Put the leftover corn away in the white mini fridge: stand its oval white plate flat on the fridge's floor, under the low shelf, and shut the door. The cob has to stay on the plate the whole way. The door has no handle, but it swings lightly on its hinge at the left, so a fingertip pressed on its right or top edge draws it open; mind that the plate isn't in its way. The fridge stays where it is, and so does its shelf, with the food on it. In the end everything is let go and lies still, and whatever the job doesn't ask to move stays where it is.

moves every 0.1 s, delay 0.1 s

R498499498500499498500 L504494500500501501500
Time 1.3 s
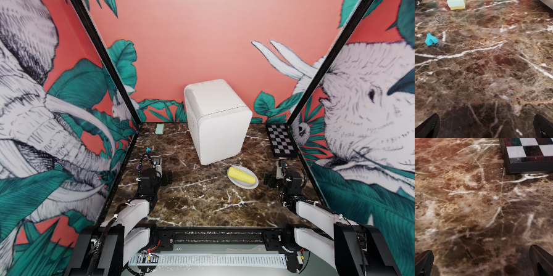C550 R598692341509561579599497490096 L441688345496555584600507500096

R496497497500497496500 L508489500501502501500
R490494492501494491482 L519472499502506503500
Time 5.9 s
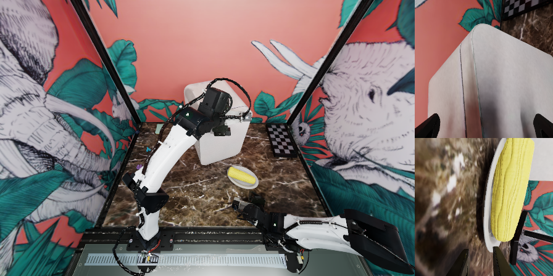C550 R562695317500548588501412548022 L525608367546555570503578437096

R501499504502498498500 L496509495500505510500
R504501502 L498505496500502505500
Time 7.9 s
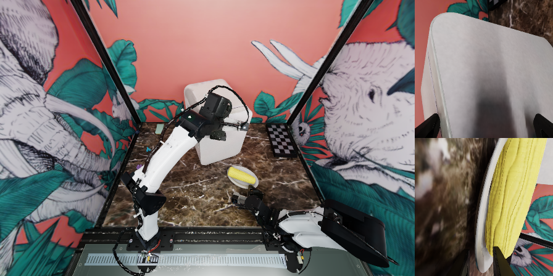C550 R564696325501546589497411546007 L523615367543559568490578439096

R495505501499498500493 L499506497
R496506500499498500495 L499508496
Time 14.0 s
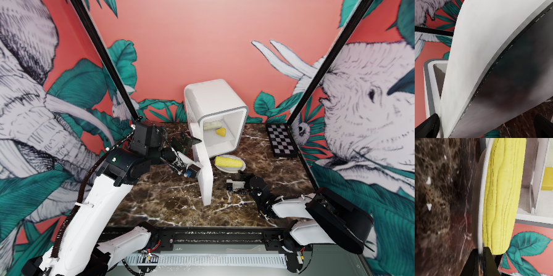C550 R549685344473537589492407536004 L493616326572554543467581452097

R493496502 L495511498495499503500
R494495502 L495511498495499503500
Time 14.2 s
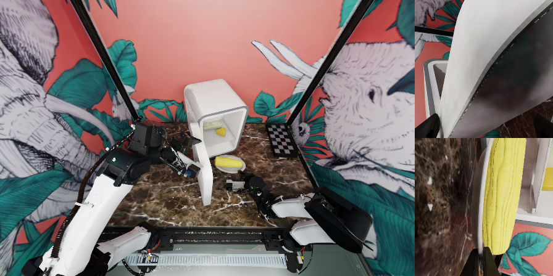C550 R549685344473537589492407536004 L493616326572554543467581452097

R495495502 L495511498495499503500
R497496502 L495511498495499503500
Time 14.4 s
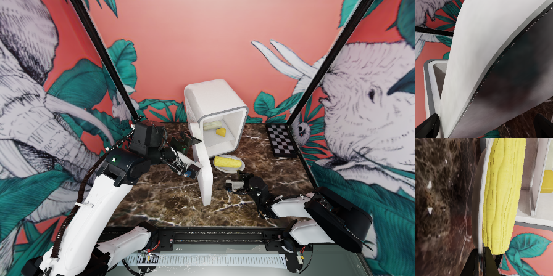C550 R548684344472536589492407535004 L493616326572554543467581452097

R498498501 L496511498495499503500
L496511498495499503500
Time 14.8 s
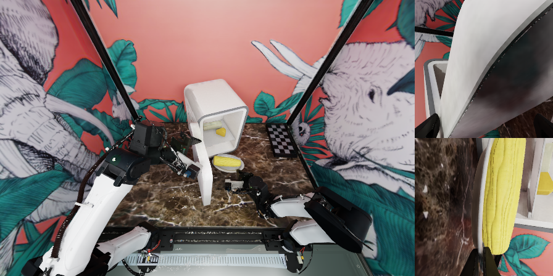C550 R547683344471535589492406535004 L493616326572554543467582452097

R496500509 L496503498496498503500
R492500517 L496495498496498502500
R484499532 L496486498497498501500
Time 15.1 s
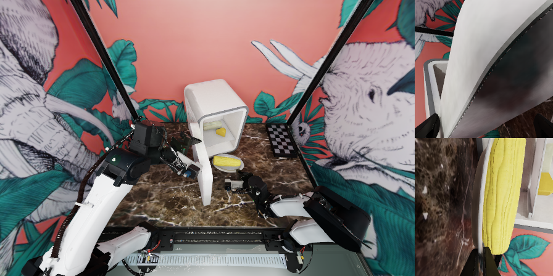C550 R546684345471536589492407535004 L493616326572555543467581452097

R479498542 L497479499499499500500
R478499549 L495472501503499495500
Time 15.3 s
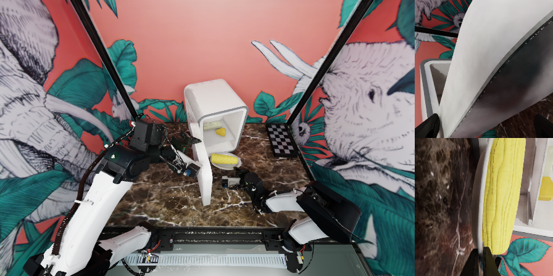C550 R542683351472535589493406535004 L493615326571558541465579449097

R479501550 L493465504507500491500
R481505549498499499497 L491459506512500486500
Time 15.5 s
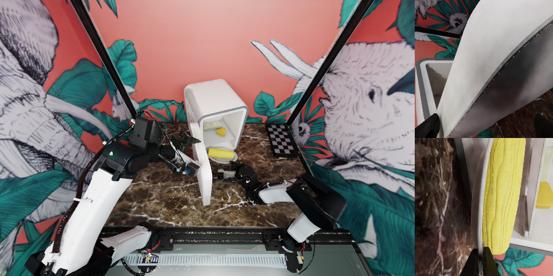C550 R538682360472533590494406533004 L492615325570560539465576445097

R482509548496498498497 L492452507516501483500
R484512544495498497497 L498454505517503485500
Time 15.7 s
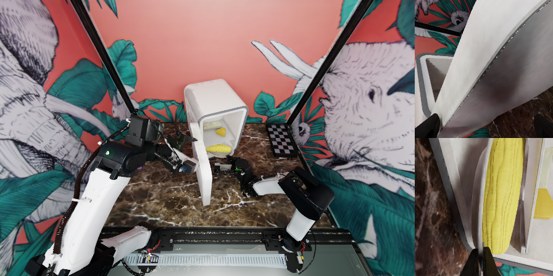C550 R534681369472531591496405531004 L489614326571558540470576443097

R486514540495498497497 L503458503517504488500
R490517530495498496497 L506465503515504491500
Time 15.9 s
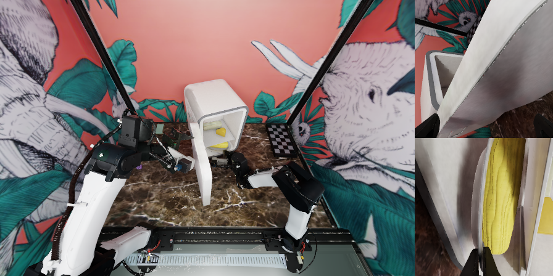C550 R529681379472531591496405531004 L488611326574553541474579445097

R494519522495498496497 L505468505515503493500
R498521515495498496497 L504469506514502493500
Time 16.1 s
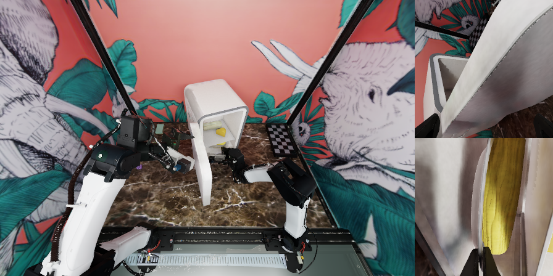C550 R528682382472531591496405531004 L488610326575552540474580445097

R499520513496499497497 L503469506514502494500
R501518509496499498497 L503472505514501495500
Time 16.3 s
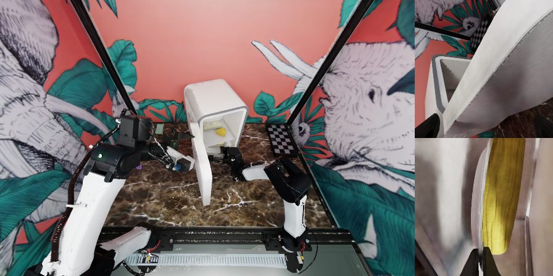C550 R527684385472533590495406532004 L488609326576550541475581447097

R503517505497499498497 L503475504512501496500
R504514502497499498497 L502480504510501497500
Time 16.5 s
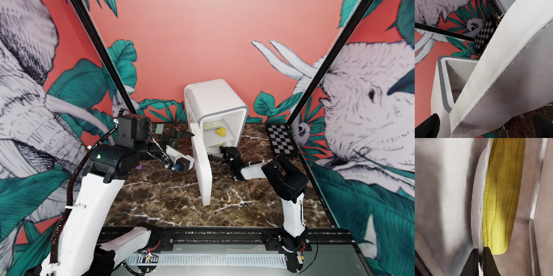C550 R526686386472533590494406533004 L489607326577547542476583450097

R505515501497499498497 L502486504507501498500
R505514501496499498497 L501493504504500499500
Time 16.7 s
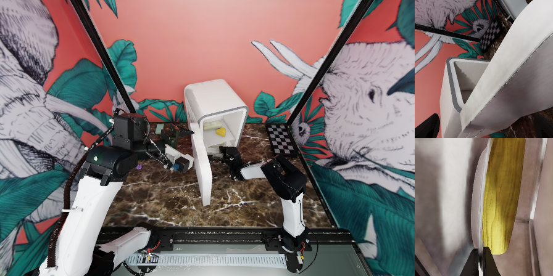C550 R526686386471532590495405532004 L489603327579543544478587455097

R505514500496499498497 L500498503
R506514500496499498497
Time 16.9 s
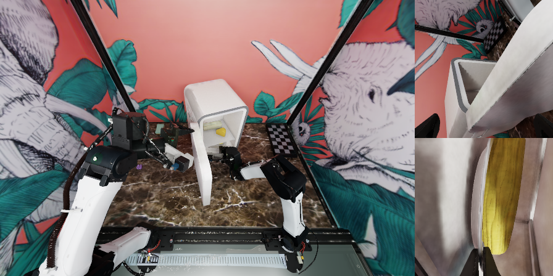C550 R526686387471532590495405532004 L489602327579542545478588457097

R506514500496499498497 L499502501
R505514500496499498497 L499502501
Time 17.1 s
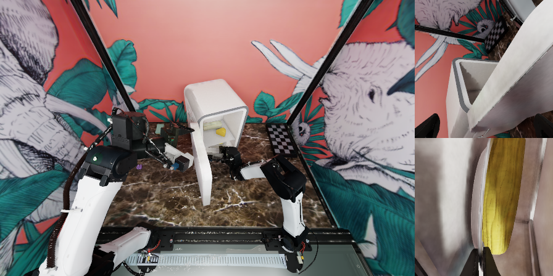C550 R526686387471532590495405532004 L489602327579541545478588457097

R505514499496500497497 L499502501
R505513498496500497497 L499502500
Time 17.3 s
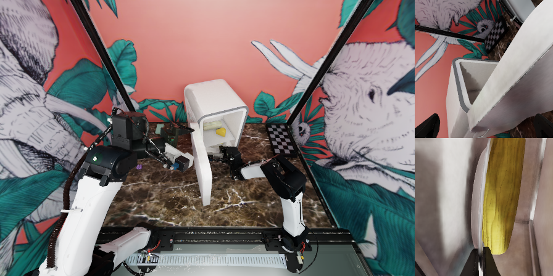C550 R526686387470532590495405532004 L489602327579541545478588457097

R504513497496500497497 L499502500
R504513497496500497497 L499502501
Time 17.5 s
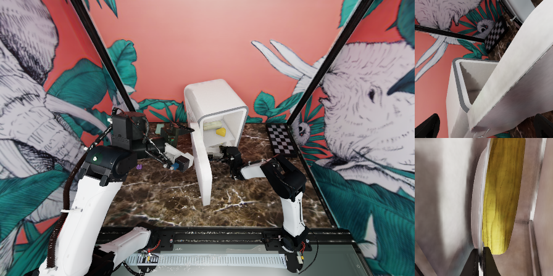C550 R526686387470532590495405532004 L489602327579541545478588457097

R504513497496501497497 L499502500
R504513497496501497497 L499502500
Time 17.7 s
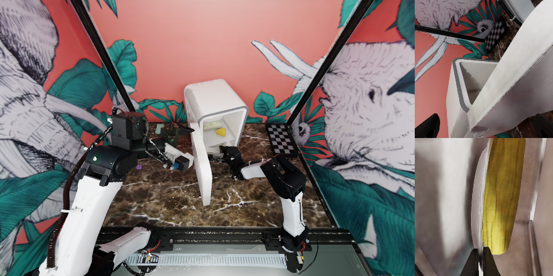C550 R526686387470532590495405532004 L489602327579541545478588457097

R504513497496501497497 L500502500
R503512497496501497497 L500502500
R503512497496500498497 L500502500
R503512497496500498497
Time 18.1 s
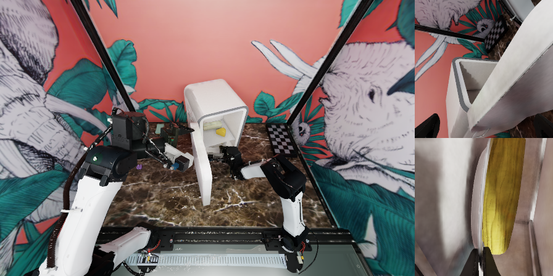C550 R526686387470532590495405532004 L489602327579542545478588457097

R503512497496500498497
R503511497496500498497
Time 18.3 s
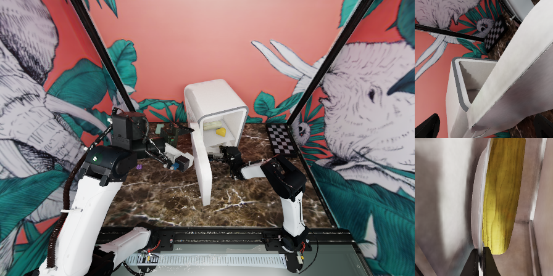C550 R526686387470532590495405532004 L489603328579542545478588457097

R503510497497500498497
R503510497497500498497
R503510497497501498497
R503505497497501498518
R503500497497500498518
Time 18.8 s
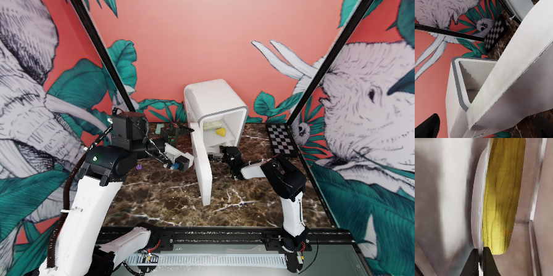C550 R526688387470534589493406534007 L489603328579542545478588457097

R501496498498500499514
R500490499
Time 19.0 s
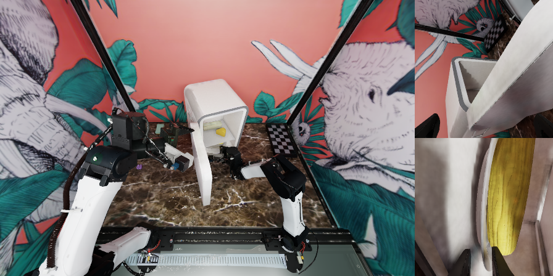C550 R527689387471535589493406535020 L489603328579542545478588457097

R502490494
R504489489
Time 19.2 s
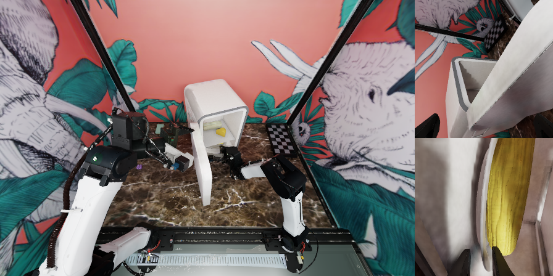C550 R527689387471536589492407535020 L489603328579542545478588457097

R507488479
R510487470
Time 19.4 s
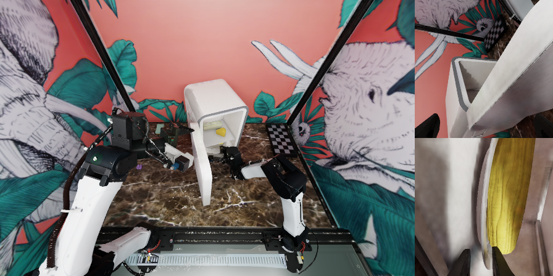C550 R527689386471536589492407535020 L489603328579542545478588457097

R514482454501502501500
R516478442502504502500
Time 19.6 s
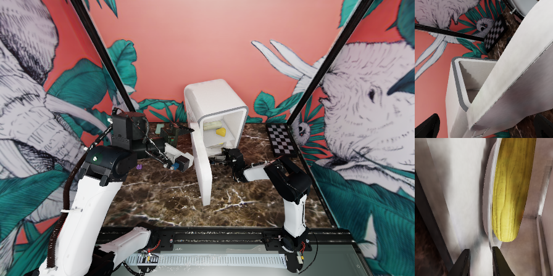C550 R532691379473541587490409540021 L489603328579542545478588457097

R524468440504505503500
R526442451511505509500
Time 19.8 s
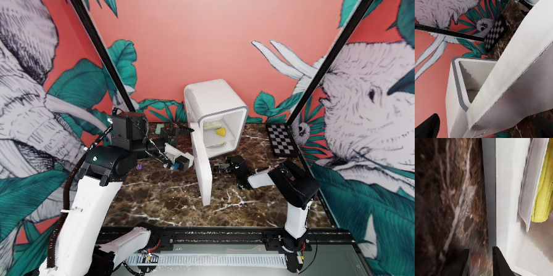C550 R537697368477550584485413547021 L489603328579542545478588457097

R540434468512506512500
R550439478511505512500
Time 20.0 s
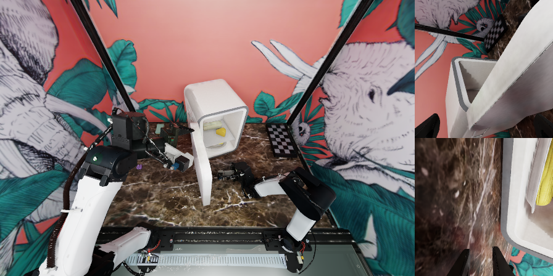C550 R543694358479551583485414549021 L489603328579542545478587457097

R557447487508504511500 L506501502
R558455488506501509500 L513501503499499500500
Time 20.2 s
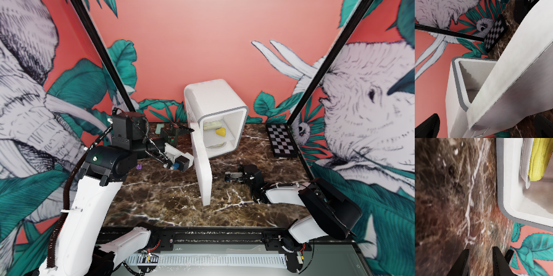C550 R555689353484551584490414550021 L489603328578542546478587457097

R554459487505497508500 L531500509500495500500
R551463485504495506500 L546499516500491500500
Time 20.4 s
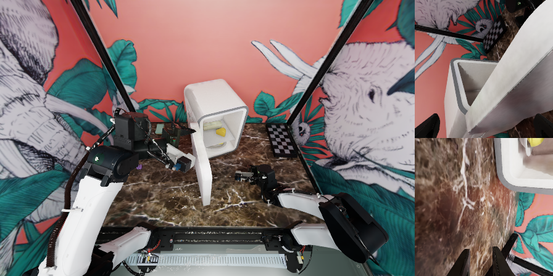C550 R572686350488553584497415553021 L493603326579543544477587456097

R537467487504492505500 L552499528501484499500
R523471489505490503500 L551497539501476499500
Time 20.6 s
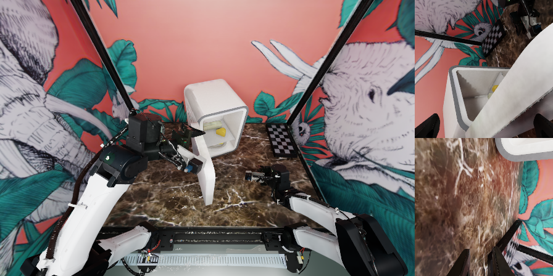C550 R581684348490555583500417555021 L500604326578545544476586455097

R503476494507488502500 L545492551503471498500
R491474501509489502500 L540486558505469496500
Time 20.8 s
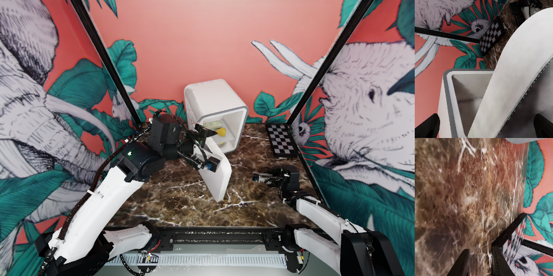C550 R588684344489560580501420560021 L513608331572549549477584451097

R486471507512490501500 L531483565506468496500
R487467510515492501500 L525482569506468496500
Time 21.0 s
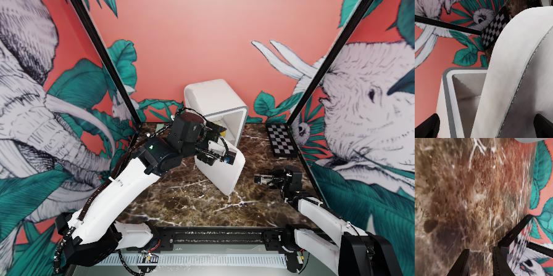C550 R587686343486562577500422562021 L519608336568549555481584449097

R489464513517494501500 L515482569507469496500
R490463514517494501500 L506483569507469496500
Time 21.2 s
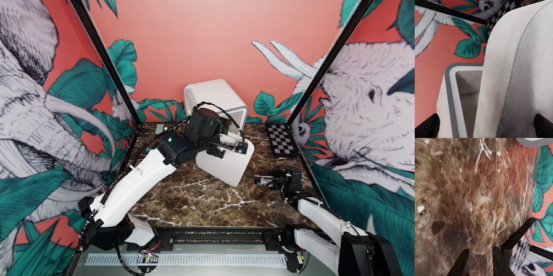C550 R586686342485562577499422563021 L525608345560549563486584447097

R493466514516496501500 L497483561507472497500
R494472513513497501500 L492484555506475497500
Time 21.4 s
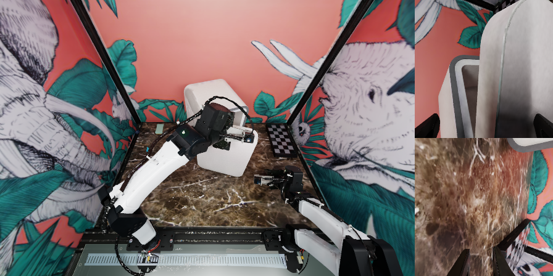C550 R585683343483559579499420560021 L528608354552548570493585447097

R496479511510499500500 L486485547505478498500
R498484509508499500500 L482486542505480498500
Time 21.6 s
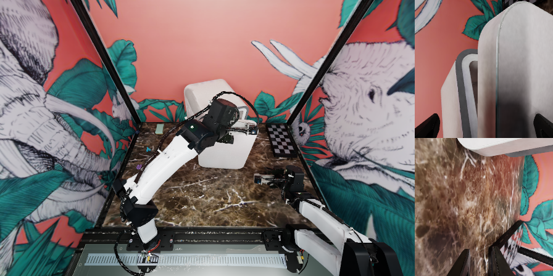C550 R584681344481556581498417556021 L529607361545547576498585448097

R499488507506500500500 L481488536505483499500
R501492505504501500500 L481490533504485499500
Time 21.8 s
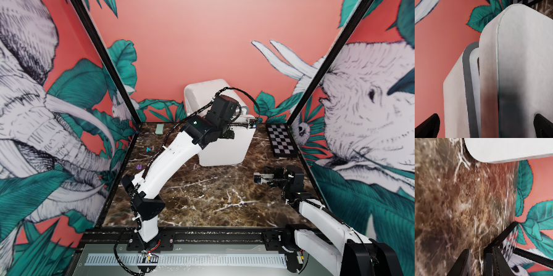C550 R584678345480552583498415553021 L528606367539546580503586449097

R501496503 L481492530503488500500
R501498501 L481493529503490500500
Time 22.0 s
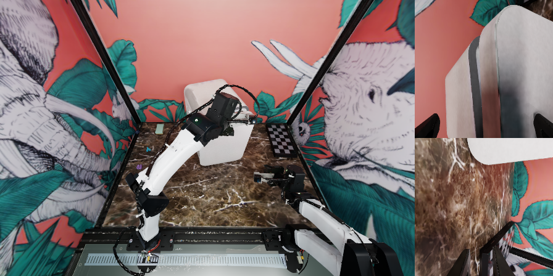C550 R584677346480550584498414551021 L527606371536546581505586449097

L482494524503491500500
L484494519503493500500
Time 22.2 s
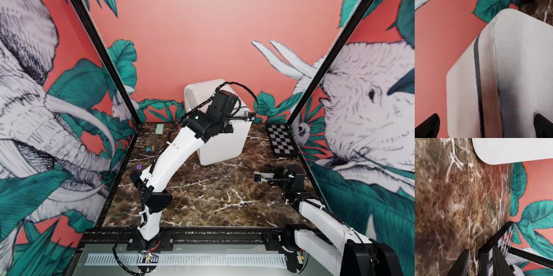C550 R584677346480550584498414551021 L526606373535545582507586449097

L488495515503494501500
R502501500 L489495513503494501500
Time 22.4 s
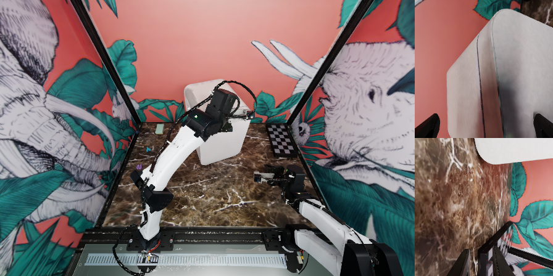C550 R584677346480550584498414550021 L525605374534546582507586449097

R502501500 L489495513503494501500
L489495513504494500500
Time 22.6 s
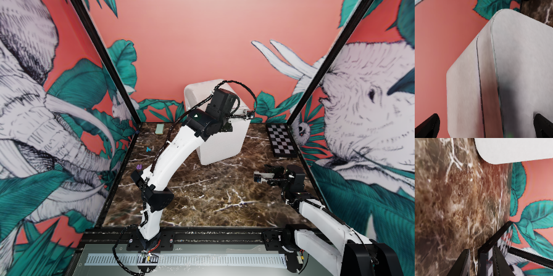C550 R584677346481550584498414550021 L525605374534546582507586449097

L492495504504494500500
L497495494504494500500
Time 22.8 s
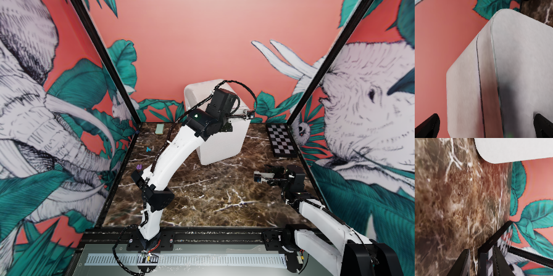C550 R584677346481550585498414550021 L525605374534546582507586449097

L501495485503495500500
L504495477503496500500
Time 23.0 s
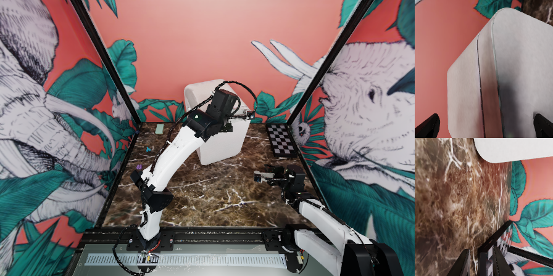C550 R584677346481550585498414550021 L525606374532545583508586450097

L508493469502498499500
L512488463502500497500
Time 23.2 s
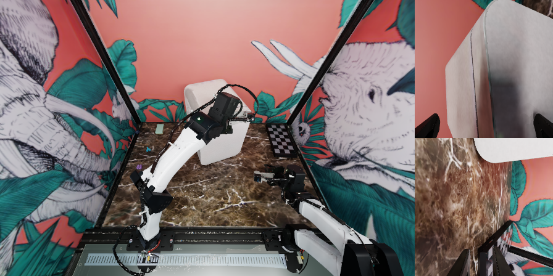C550 R584677346481550585498414551021 L524608372527546584507587450097

L510483470503501495500
L505484479503501495500
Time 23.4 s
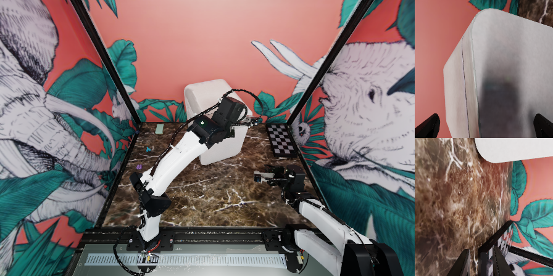C550 R584677346481550584498414551021 L527608368527546585506587451097

L501487488502501496500
L502489491501501496500
